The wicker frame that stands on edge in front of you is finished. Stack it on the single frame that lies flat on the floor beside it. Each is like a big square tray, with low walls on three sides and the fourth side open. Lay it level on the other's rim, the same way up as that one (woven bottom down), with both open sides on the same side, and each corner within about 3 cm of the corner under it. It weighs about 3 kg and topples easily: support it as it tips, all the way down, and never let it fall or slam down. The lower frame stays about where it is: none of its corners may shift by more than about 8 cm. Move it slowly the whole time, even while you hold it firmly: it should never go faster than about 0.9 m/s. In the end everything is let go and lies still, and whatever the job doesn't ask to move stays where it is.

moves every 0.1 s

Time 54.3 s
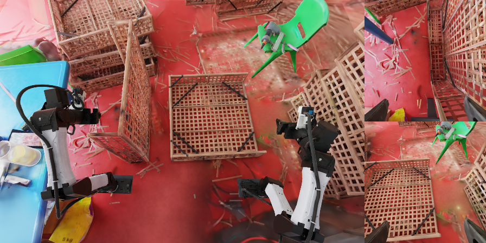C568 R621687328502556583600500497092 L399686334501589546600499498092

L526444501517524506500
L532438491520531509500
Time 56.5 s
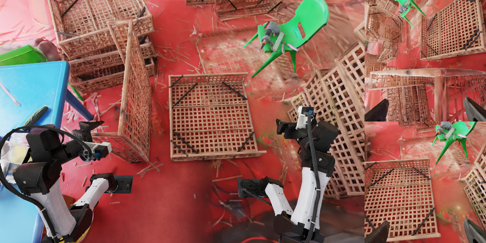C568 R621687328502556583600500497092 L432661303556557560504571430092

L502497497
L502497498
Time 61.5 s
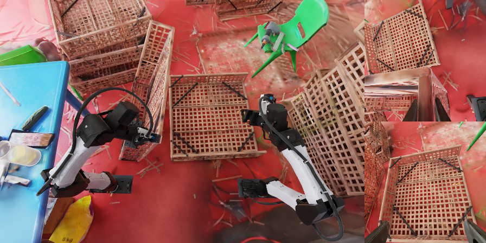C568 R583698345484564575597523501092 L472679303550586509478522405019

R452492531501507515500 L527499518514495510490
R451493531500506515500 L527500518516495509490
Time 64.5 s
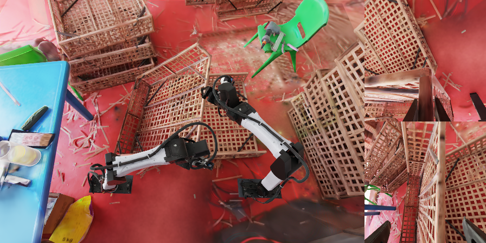C568 R535701373462556574580560495087 L513711290521597512461520410019

R489552511497504503487 L489476535516496499490
R489569510492505501491 L489476535516496499490
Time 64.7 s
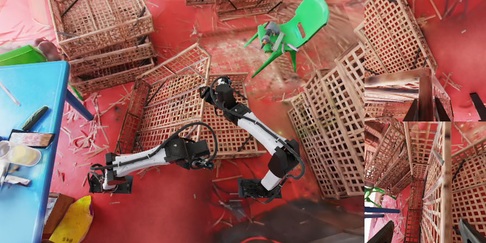C568 R532707375461554574577563494078 L513711290521597512461520410019

R494562511492505501487 L489476535516496499490
R497547510494506501491 L489476535516496499490
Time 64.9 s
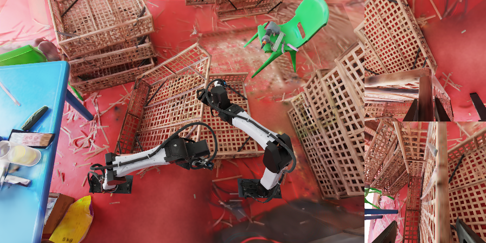C568 R530716378461556573576564491070 L513711290521597512461520410019

R502528504496505500460 L489476535516496499490
R505518500497504499460 L489476535516496499490
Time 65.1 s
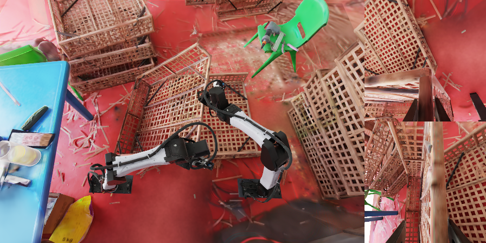C568 R529719379463557573576564488040 L513711290521597512461520410019

R506512498498503498460 L489476535516496499490
R504508497498501499470 L489476534516496499490
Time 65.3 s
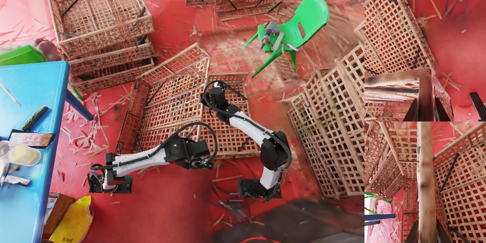C568 R531721379466558574576563485018 L513711290521597512461520410019

R500505497499499500482 L489477534516496499490
R500504497499499500484 L489477534516496499490
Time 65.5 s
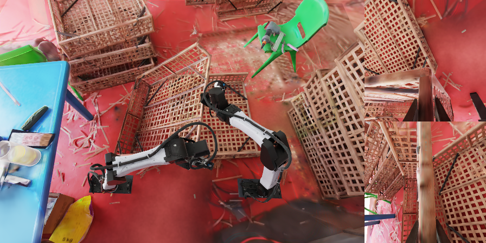C568 R531721379466558574576563485017 L513711290521597512461520410019

R500504497499499500484 L489477534516496499490
R500504497499499500484 L489477534516496499490
R500504497 L489477534516496499490
R500504497 L489477534516496499490
R500504497 L489477534516496499490
R500504497 L489477534516496499490
R500504497 L489477534516496499490
R500504497 L489477534516496499490
R500504497 L489477534516496499490
R500504497 L489477534516496499490
R500504497 L493485522510498499528
R500504497 L497493510505499500528
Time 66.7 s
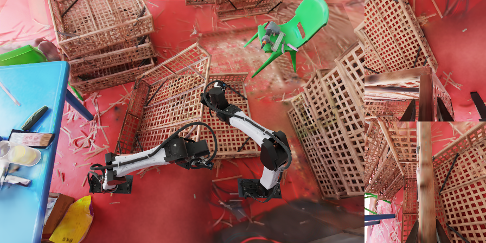C568 R531721379466558574576563485017 L512711291520597514461521410034

R500504497 L491485505502499500540
R498503497 L486477496498500499529
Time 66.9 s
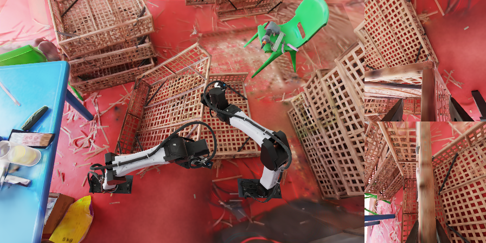C568 R532722379466559574576563485017 L510710291518597514461520410061

R498502497 L467464503498498497537
R497501497 L452451512498495492524
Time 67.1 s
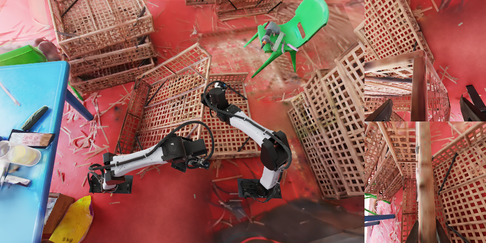C568 R532722379467559574576563484017 L505707291517598511462517409086

R497501498 L434457524498487487510
R497501498 L425474529496481485500
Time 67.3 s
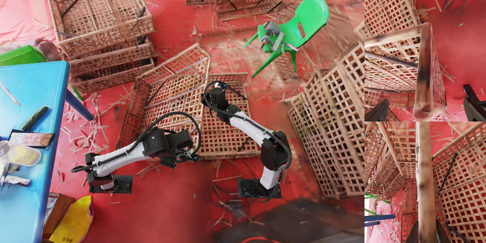C568 R532722379467559574576563484017 L494700295524597512471518406091

R497501497 L426501532493476484500
R497501497 L431519533490474484500
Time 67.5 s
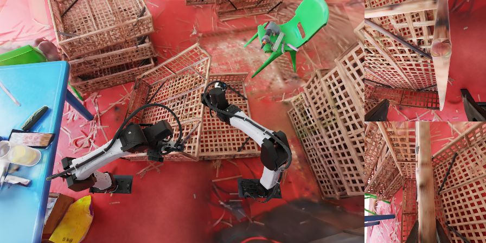C568 R532722379467559574576563484017 L481700302531594513487518402091

R497500498 L435531532488472484500
R496500498 L439535530487472483500
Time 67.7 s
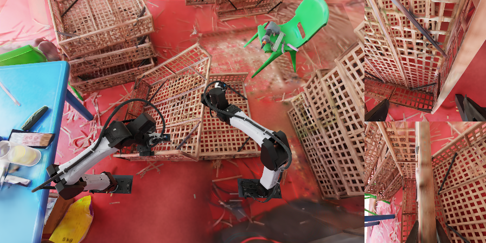C568 R532722379467559574576563484017 L469706308537592514506512401091

R496500498 L444539530487472481500
R496500498 L448541530487472480500
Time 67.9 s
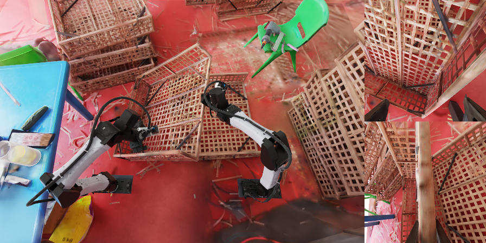C568 R532722379467559574576563484017 L459713315543589516525505403091

R496500498 L451543529487473480500
R496500498 L453544529488474479500
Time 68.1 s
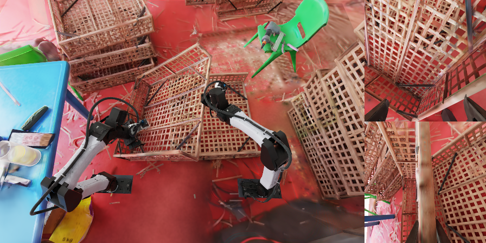C568 R532722379467559574576563484017 L449722321549585519543495410091

R496500498 L456545530489474479500
R496500498 L458546531489475479500
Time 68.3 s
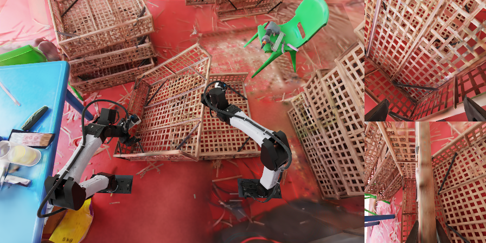C568 R532722379467559574576563484017 L441729328554580524556486419091

R496500498 L459549531487475479500
R496500498 L459551531487474479500
